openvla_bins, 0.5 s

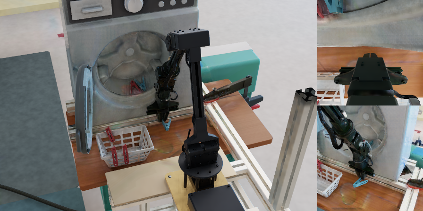R 8 37 1319, -8 65 75, 96 -16 23, 2. Camera 915, 0 -77 -63

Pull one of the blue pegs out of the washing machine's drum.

131 136 135 126 132 127 0
